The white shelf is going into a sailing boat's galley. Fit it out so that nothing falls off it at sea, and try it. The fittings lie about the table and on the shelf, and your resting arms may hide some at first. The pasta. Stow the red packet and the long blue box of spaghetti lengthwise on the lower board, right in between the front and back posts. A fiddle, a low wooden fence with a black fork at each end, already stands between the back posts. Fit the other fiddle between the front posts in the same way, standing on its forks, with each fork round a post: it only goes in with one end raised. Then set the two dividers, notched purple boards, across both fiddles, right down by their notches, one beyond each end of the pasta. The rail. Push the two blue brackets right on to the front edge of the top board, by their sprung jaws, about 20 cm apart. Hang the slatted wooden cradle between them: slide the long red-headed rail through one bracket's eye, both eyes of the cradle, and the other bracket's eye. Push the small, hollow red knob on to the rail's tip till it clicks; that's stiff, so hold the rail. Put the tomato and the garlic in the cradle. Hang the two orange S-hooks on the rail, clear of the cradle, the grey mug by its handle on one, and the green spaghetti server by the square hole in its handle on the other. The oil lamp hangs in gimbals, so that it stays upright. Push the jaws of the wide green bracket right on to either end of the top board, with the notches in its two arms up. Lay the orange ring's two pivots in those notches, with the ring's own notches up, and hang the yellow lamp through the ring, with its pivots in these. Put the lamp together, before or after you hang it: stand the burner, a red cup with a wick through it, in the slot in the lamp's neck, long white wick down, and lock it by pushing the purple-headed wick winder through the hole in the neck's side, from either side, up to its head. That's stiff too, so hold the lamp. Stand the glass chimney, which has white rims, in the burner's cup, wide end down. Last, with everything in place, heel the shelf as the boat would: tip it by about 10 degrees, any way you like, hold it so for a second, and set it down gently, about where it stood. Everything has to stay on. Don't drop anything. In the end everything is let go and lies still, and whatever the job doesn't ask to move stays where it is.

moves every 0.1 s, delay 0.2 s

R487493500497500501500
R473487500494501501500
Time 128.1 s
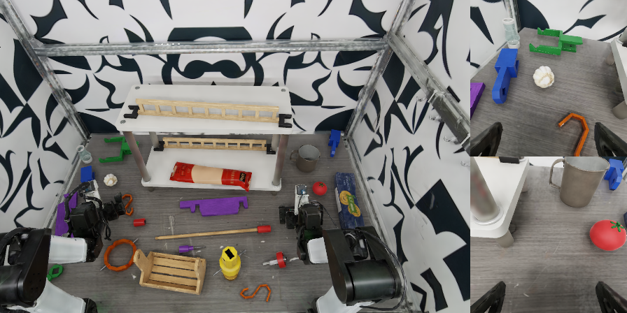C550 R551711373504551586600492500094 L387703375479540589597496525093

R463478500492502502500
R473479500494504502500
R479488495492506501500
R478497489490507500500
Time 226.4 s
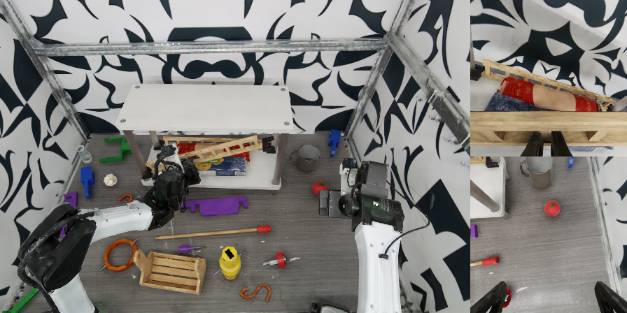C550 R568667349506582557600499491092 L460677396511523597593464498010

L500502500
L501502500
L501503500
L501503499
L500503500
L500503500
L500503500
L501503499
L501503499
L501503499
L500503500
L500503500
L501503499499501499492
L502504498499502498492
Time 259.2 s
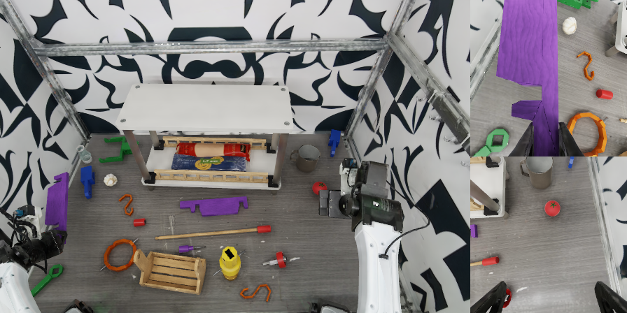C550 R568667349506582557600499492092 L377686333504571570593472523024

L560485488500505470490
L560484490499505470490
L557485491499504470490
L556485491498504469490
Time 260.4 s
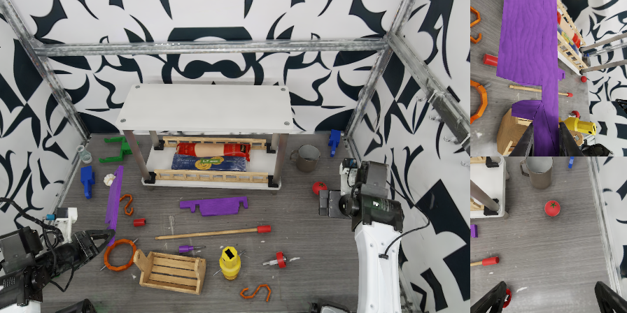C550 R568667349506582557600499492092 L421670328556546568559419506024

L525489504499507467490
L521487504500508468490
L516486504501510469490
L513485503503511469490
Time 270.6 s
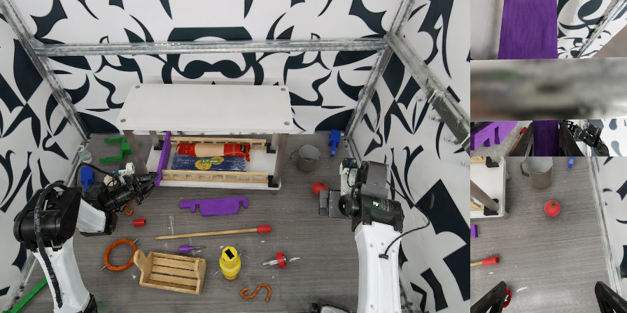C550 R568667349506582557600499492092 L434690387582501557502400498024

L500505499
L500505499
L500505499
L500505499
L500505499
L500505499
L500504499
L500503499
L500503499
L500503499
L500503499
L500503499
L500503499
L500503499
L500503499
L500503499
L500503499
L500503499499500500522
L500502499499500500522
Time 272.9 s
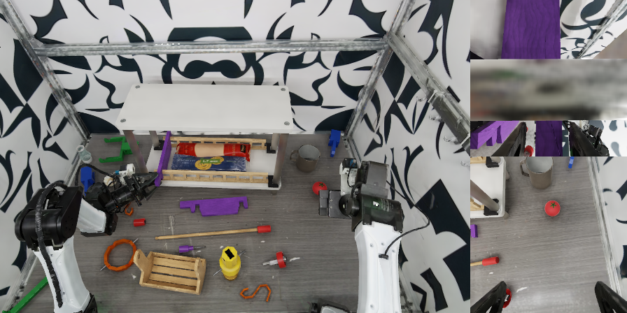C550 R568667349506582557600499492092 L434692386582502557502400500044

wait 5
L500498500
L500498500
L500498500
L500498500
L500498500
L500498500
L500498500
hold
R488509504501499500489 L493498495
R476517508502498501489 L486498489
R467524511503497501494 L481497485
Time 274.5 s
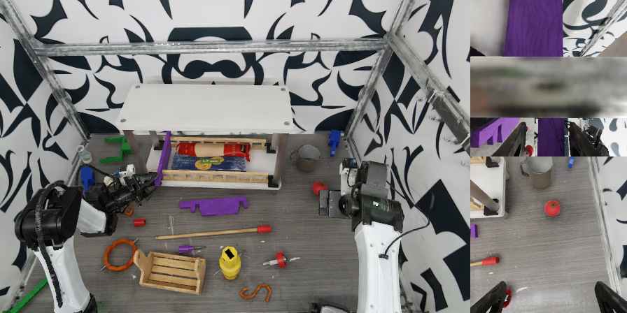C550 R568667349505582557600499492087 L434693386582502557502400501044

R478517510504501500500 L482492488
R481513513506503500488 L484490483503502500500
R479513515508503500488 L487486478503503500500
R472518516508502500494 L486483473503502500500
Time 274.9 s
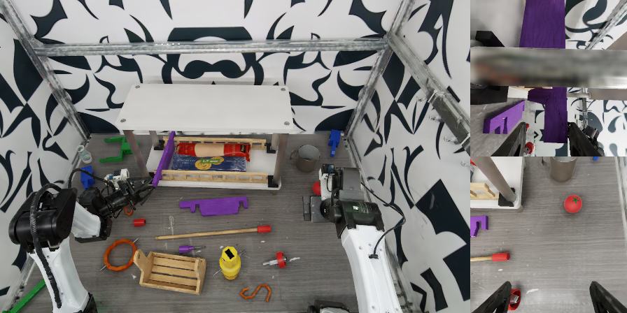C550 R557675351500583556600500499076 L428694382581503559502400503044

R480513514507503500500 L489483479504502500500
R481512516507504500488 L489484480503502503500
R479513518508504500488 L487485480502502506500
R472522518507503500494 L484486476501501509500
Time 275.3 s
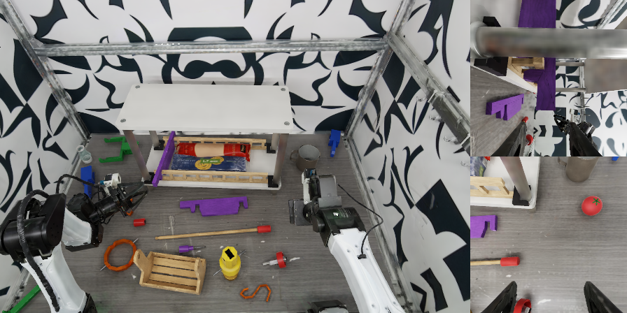C550 R547681353498580560600501502064 L424690375581503558502400501044

R479517515506503500500 L488491481500501508500
R480515517507504501488 L491501485497502509500
R477513519508504501488 L492509489494502511500
R471519519507503501493 L490507490494501513500
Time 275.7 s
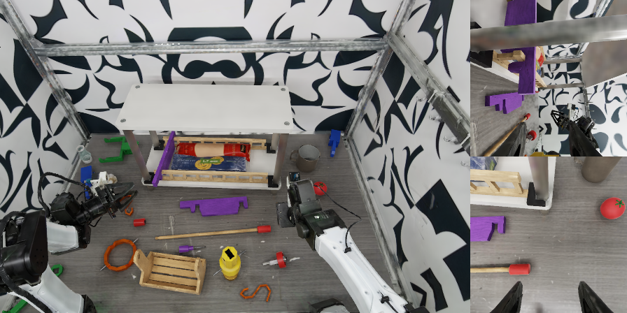C550 R538688356497579561600500505053 L420683370580507559512401496044

R477516515506503501500 L491502493496501511500
R479514516507504501488 L491502492496501512500
R476514517508503501488 L490506491494500512500
R470519518508502501494 L488503490495499514500
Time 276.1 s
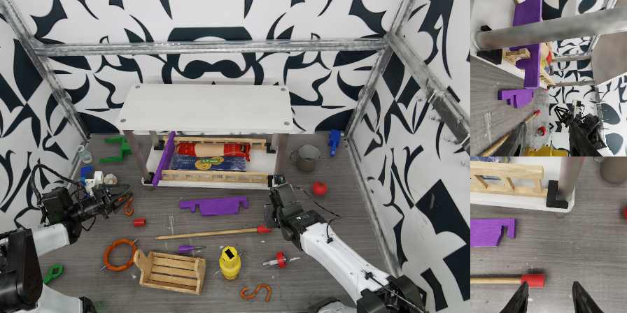C550 R528695359495577563600500507041 L417682368579518559524403498044

R478516515507503501500 L490501491496499512500
R478514516508503501488 L490501490496499512500
R475513518509503502488 L489501490496499513500
R469519518508502501493 L487497490497499515500
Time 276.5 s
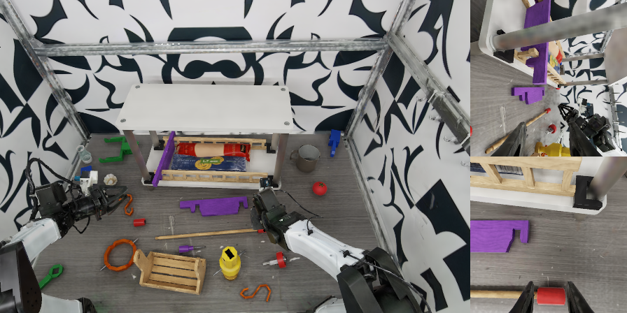C550 R519702362494576565600500510029 L414682366575529559536407500044

R477514515507502501500 L490495492498500513500
R481513520508503502500 L488494490498500516500
R481512528509503503500 L485495487497499519500
R485515531507503502500 L481492485497498523500
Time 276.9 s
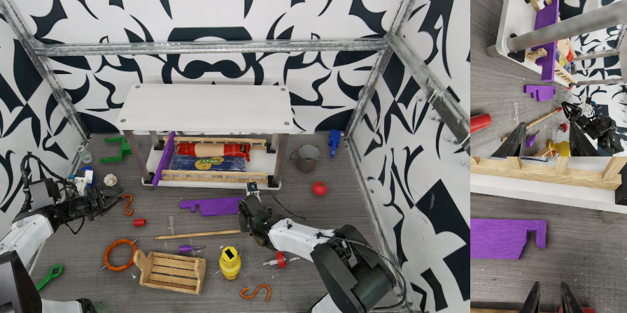C550 R511710364493574566599499512023 L411681364570540559549413502044

R489513532507503502500 L479490483497498525500
R493500526507503503500 L479491482496498526500
R496493519507502503500 L478493482496498526500
R499491514506502502500 L478494482495498526500
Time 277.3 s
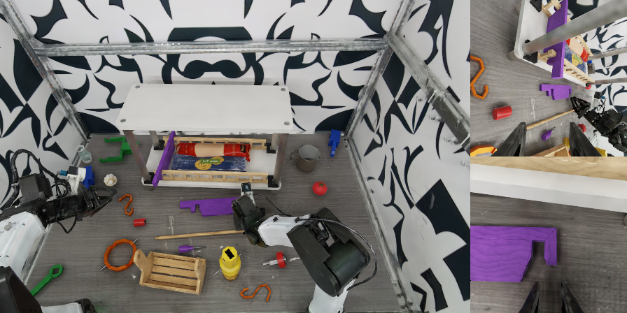C550 R507718370493573567599499512023 L405677360557555561568427503044

R500493511505502501500 L477493482495498526500
R501494509504502500500 L476491483496498526500
R502495508503502500500 L476490483496498527500
R502496508503502500500 L477490482496498527500
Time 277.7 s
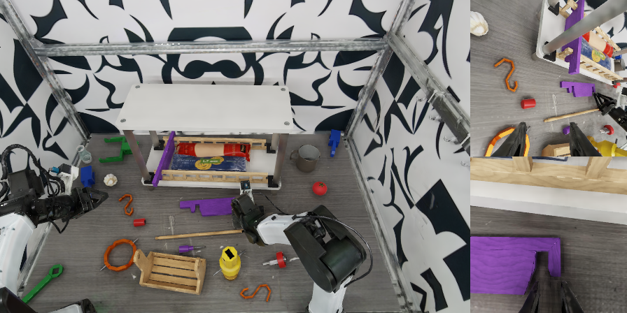C550 R506717372491572569599501511023 L399674356539569560585447505044

R502496508503502500500 L477489483496498527500
R502496508503502500500 L478489484496498525500
R502496508503502500500 L480490487497498523500
R502496508503502500500 L483491489497498520500
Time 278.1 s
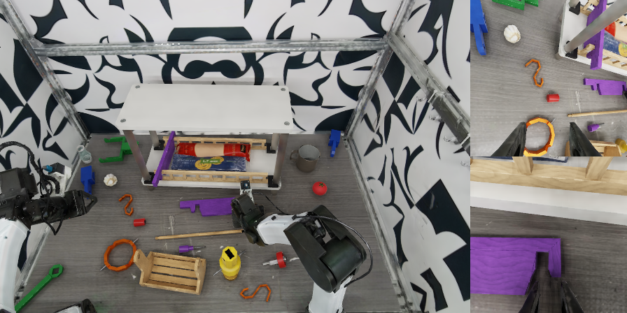C550 R506717372491572569599501511023 L393671351519578560595471508044

R502496507503502500500 L488493492498499514500
R502498505 L489492494499499511500
R501499502 L489491495499499510500
L490489495500499511500
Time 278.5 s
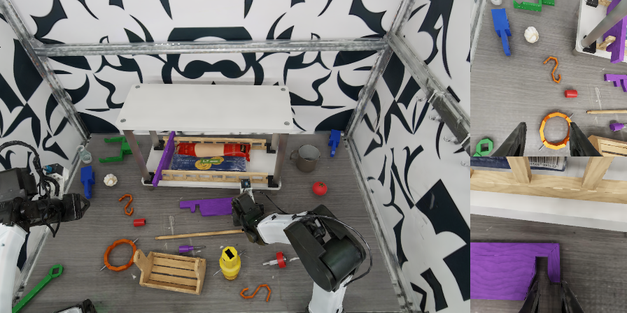C550 R506716373492570571599501510023 L389671348506581558599486509044

L490488495500499511500
L491488495501499511500
L492489497500499509500
L495491499500499506500
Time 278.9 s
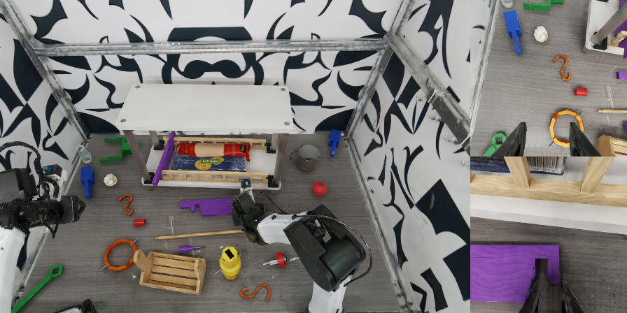C550 R506716373492570571599501510023 L387670347497582557599496510044

L496492500500499504500
L497493501
L498493501
L499493501
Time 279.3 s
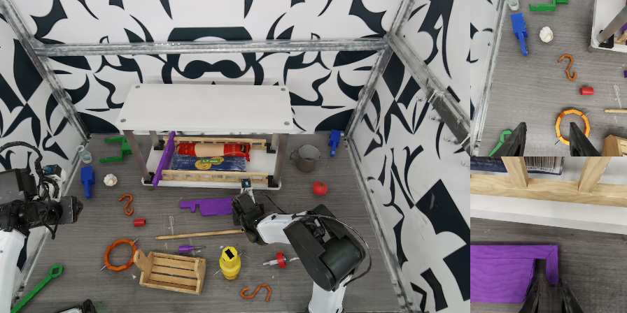C550 R506716373493569572600501510023 L386669346494582557599500510044

L499492501
L500493501
L500492501
L500492502
L499492501
L499492502
L499492502
L499492502
R500501499499498499500 L499492502
R499502499498497499500 L499492502
R499506502498497499500 L499494501
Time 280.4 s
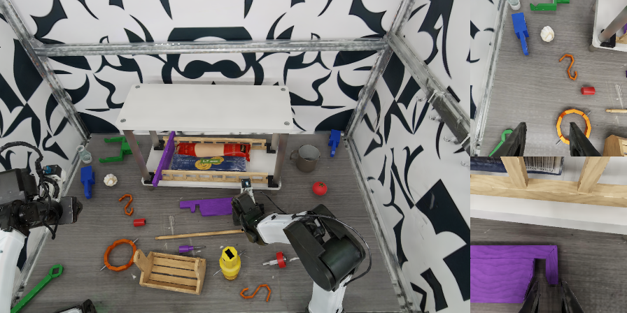C550 R506716373493569572600500510023 L386669346493582557599501510044

R499510504498497499500 L500498500
R500510504498498500500
R499508505
R497504506
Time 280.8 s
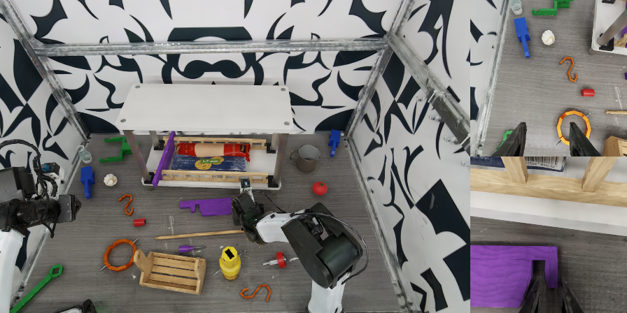C550 R507718374494571571599498511023 L385667346493581558599501511044

R496503506
R496504506
R496505506
R496505506
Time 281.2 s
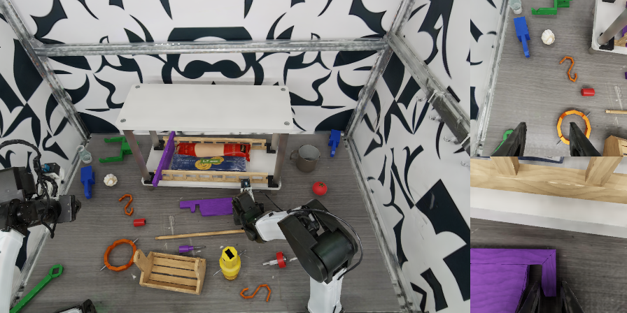C550 R507720376494570571599498511023 L385667346493582557599501510044

R498504504499499502500
R500503501499501502500
R501503499
R501503499
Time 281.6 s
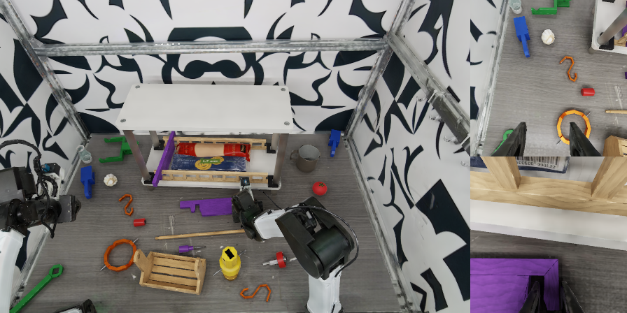C550 R506720378493569572599499510023 L385667346493582557599501510044

R501503499
R501503499
R501503499
R501503499
R500503499
R500503499
R500503498
R500503498
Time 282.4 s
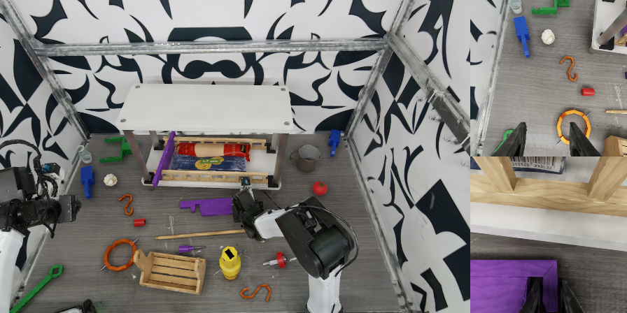C550 R507720378493569572600500509023 L385667346493582557599501510044

R500503498
R500503498
R499503498
R499502498
R500502498
R500502498
R499502498
R500503498
R500502498
R500502498
R500502498
R500502498
R500502498
R500502498
R500502498
R500502498
R500502498
R500502498
R500502498
R500502498
R500502498
R500502498
R500502498
R500502498
R500502498
R500502498500500499477
R501502498500500499477
R502502499500500499487
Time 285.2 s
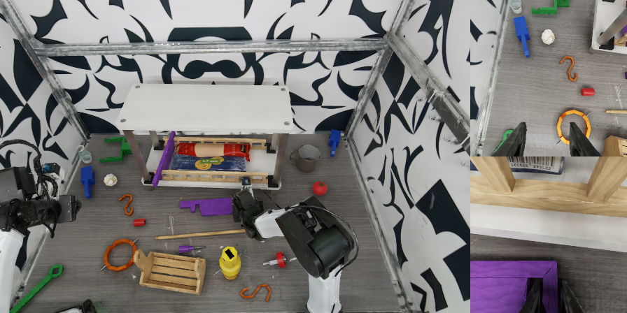C550 R506720378493569572600501510014 L385667346493582557599501510044

R502502499500501499487
R502502499500500499487
R502502499
R502502499
R501502498
R501502498
R502502499
R502502499
R502502499
R501502498
R501502499
R501502498
R502502499
R502502499
R502502499
R501502498
R501493495
R501485492
R502477490
R501469489
R500469493
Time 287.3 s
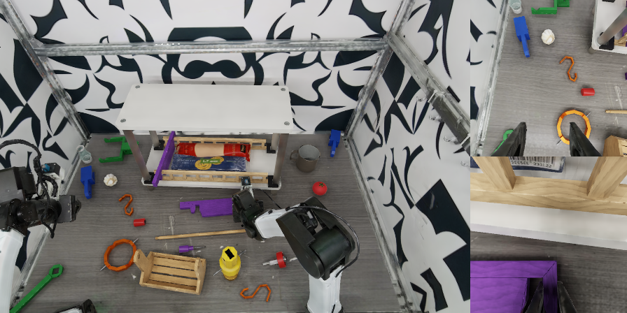C550 R507719377494571570600500510014 L385667346493582557599501510044

R498471500504501502490
R497473505506502503490
R496473507507502504490
R494469510508502505490
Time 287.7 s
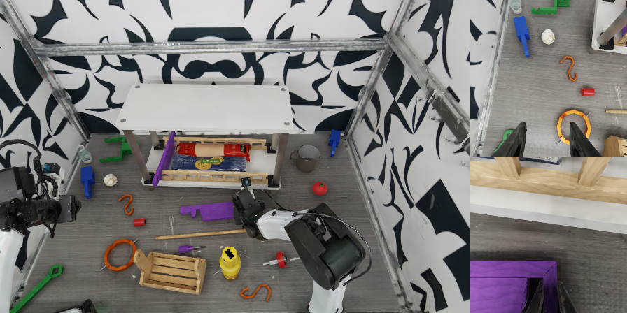C550 R508717373495575566599497511014 L385667346493582557599501510044

R494468511509502505490
R493467512509502505490
R493465513510502505490
R492464514510501505490
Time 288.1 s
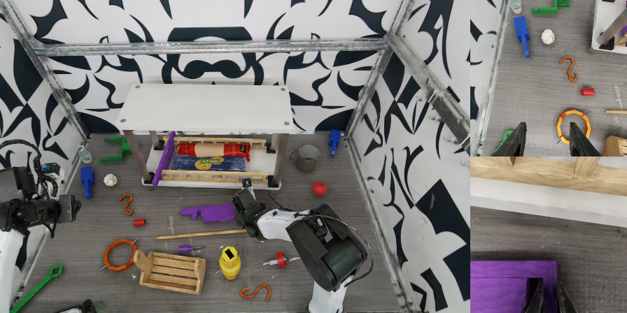C550 R509717372496576565599496510014 L385667346493582557599501510044

R492463514511501506490
R492465514511501506490
R492467514510501506490
R492469514510501505490
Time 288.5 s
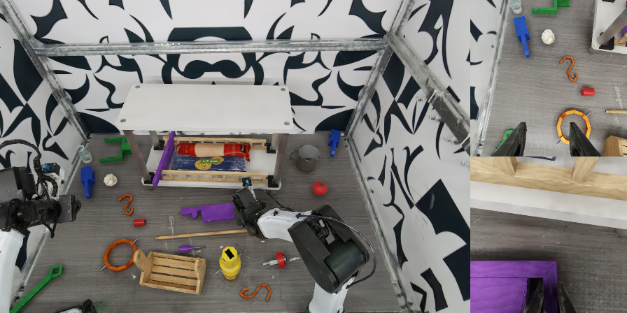C550 R509715372496576565599496510014 L385667346493582557599501510044

R492470514510502505490
R492469514510501506490
R492470514511501506490
R492470514511501506490
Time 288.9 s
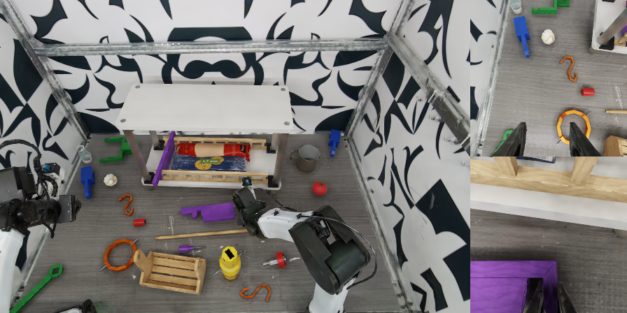C550 R509715372496576564599496511014 L385667346493582557599501510044

R492470514511501506490
R492470514511502506490
R492470514511501506490
R492470514511501506490
R492470514511501506490
R492470514511501506490
R500500500500500500490
R500500500
R500503499
R500503500
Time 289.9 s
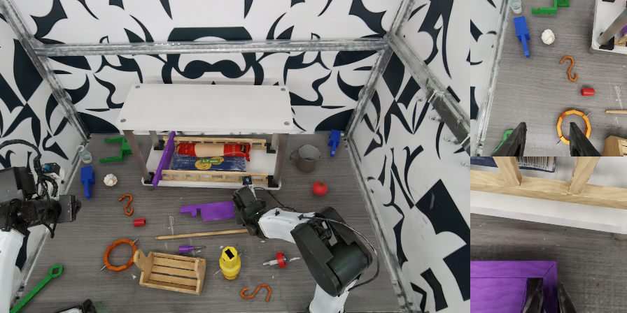C550 R509714372496576565599497510014 L385667346493582557599501510044

R499502501
R499501501
R499501502
R497494505503500502490
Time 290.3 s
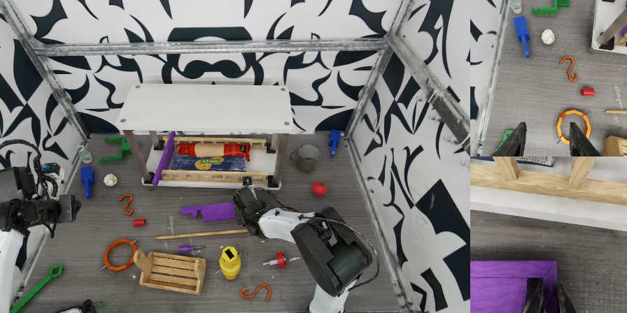C550 R509714371496576565599496511014 L385667346493582557599501510044

R493481512508501504490
R491473515511501506490
R491474515510502506490
R492476513509502505490
R494482511507501504490
R495485509507501503490
R496486509506502503490
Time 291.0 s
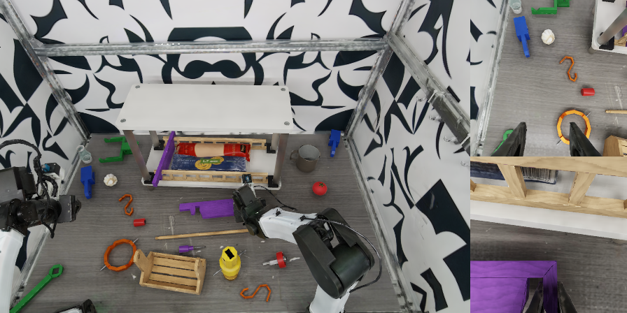C550 R508711373494574567599498510014 L385667346493582557599501510044

R496486509506502503490
R497486508506502502490
R497487508506502502490
R497486508506502502490
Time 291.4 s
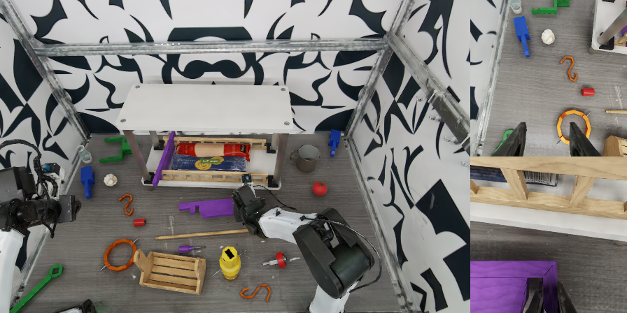C550 R507711373494574568599498511014 L385667346493582557599501510044

R497486508506502502490
R497486508506502502490
R497486508506502502490
R497487509506502502490
R498487508505502503490
R498489507504501503490
R499492505503501502490
R499494505503501502490
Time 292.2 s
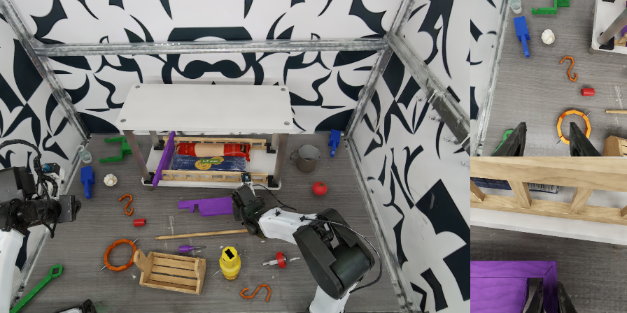C550 R507709374494572569599499510014 L385667346493582557599501510044

R499495505
R499495504
R500496504
R500496504
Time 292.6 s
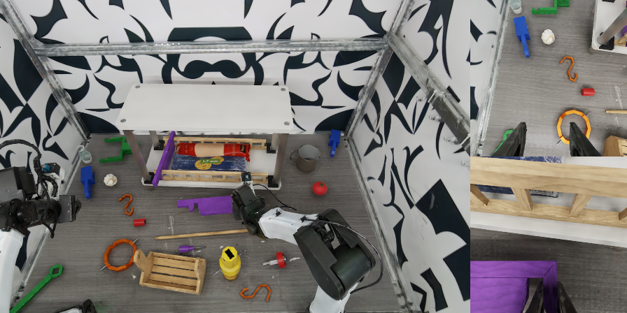C550 R507709374493571570599499510014 L385667346493582557599501510044

R500496503
R500496503
R500496503
R500496503
R500496503
R500496503
R500497503
R501498502
R501498502
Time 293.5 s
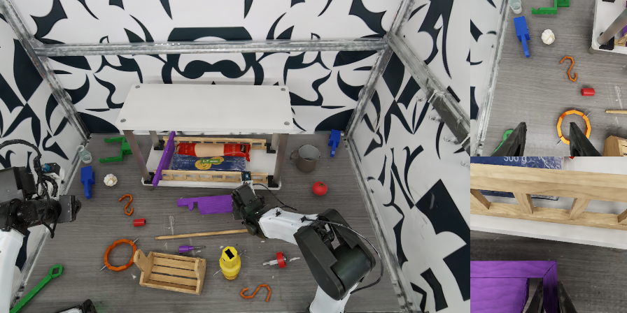C550 R507708375493570571600500510014 L385667346493582557599501510044

R501499501
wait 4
R513496494500499500490
R526493486499497500490
R534493480499495499490
R539499480497493499490
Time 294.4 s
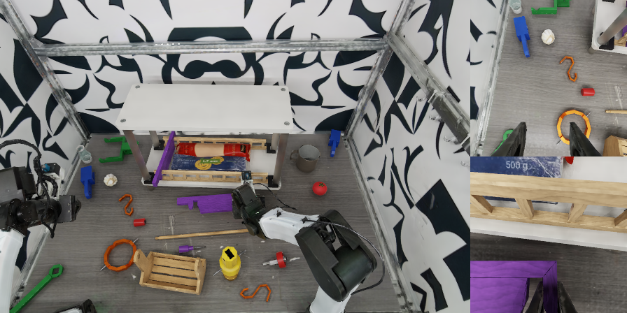C550 R509705374493568573600501509014 L385667346493582557599501510044

R537505481495492498490
R538509481494491498490
R538510483494490498490
R537511484494490499490
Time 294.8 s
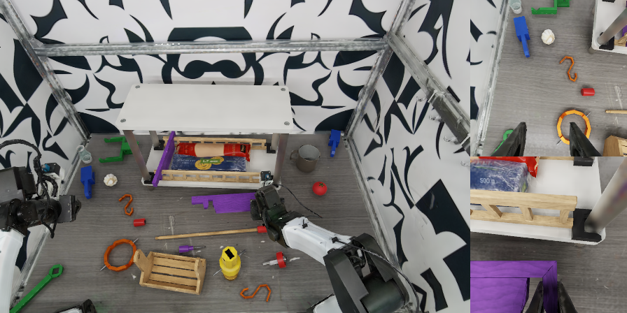C550 R524700371492566575600502509014 L385667346493582557599501510044

R536513485493489499490
R519515485493489499490
R518516486493489500490
R520517487493489500490
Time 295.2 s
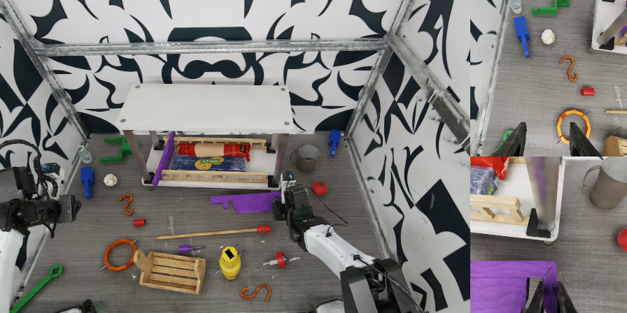C550 R540698370493566575600501509014 L385667346493582557599501510044

R532516487493490501490
R521515487493491501490
R516515488494489502490
R516516489494488502490
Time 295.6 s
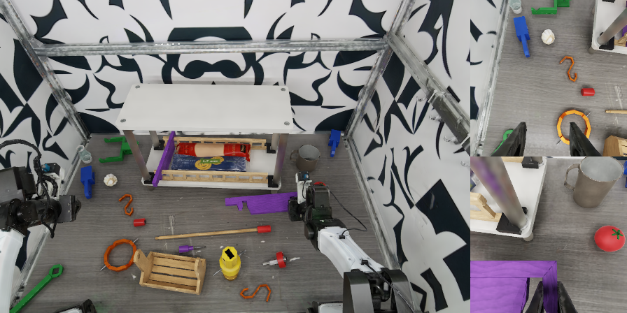C550 R552698369493566575600500509014 L385667346493582557599501510044

R527516491494490503490
R517515492494491503490
R513515495494489504490
R516513497495488504490
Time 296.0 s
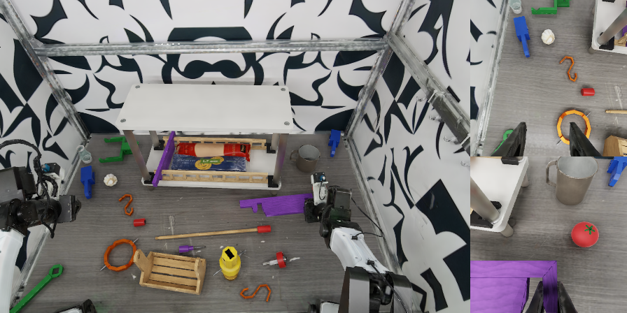C550 R563699368493567574599499510014 L385667346493582557599501510044

R526514498496490504490
R531516498496490504490
R526518498496489505490
R525518499496488505490
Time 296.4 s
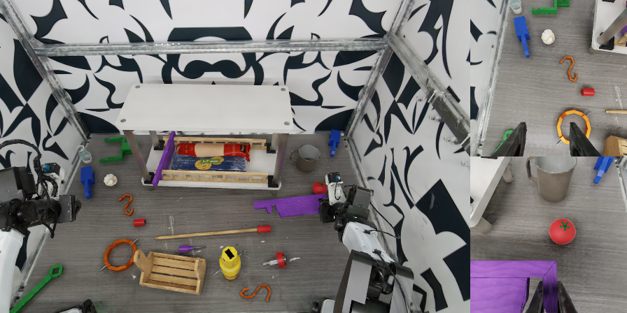C550 R575700369492567573599498512014 L385667346493582557599501510044

R524520499497488505490
R523522498497489505490
R521524497497489506490
R508521496497490507490
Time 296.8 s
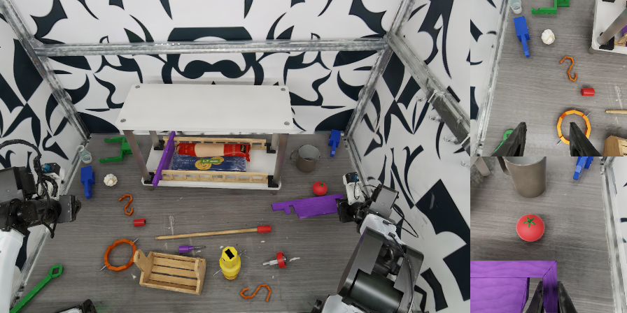C550 R590703371492568573599495515014 L385667346493582557599501510044

R501524496498490507490
R495528495498490507490
R494528495498492508490
R492527496498493507490
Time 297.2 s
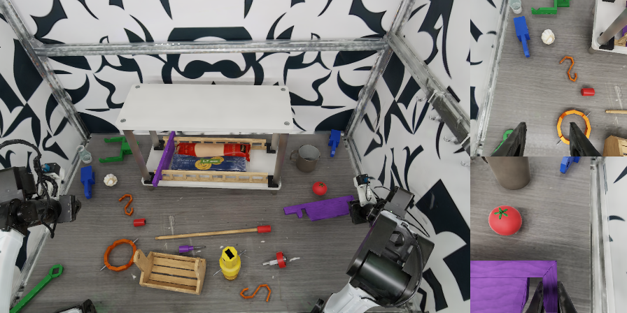C550 R597707371491569572598494518014 L385667346493582557599501510044

R489523498500494507490
R487523499500494507490
R486521497499494508490
R484522494498494509490
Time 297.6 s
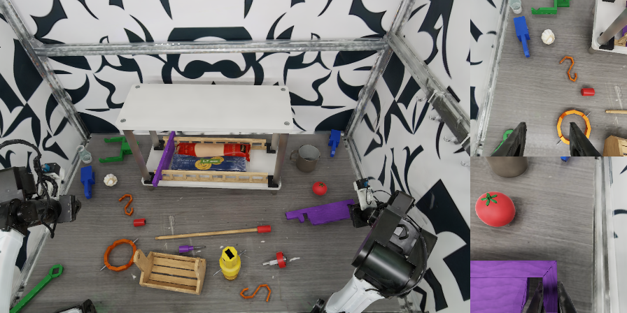C550 R599712371491569572598493519014 L385667346493582557599501510044

R483523493498494509490
R482525493498495509490
R482527492497495510490
R481527491497495510490
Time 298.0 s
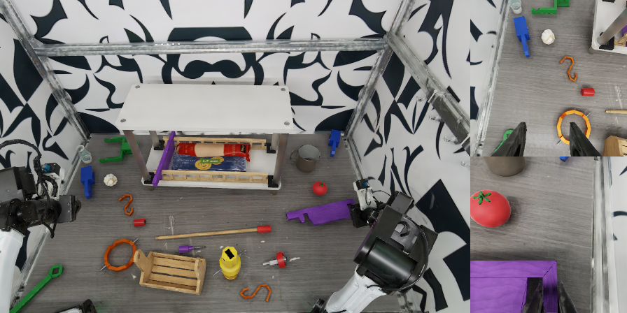C550 R600713372491568572598492520014 L385667346493582557599501510044

R481524491497495510490
R481521491497495510490
R482521490497495509490
R482521490496495509490
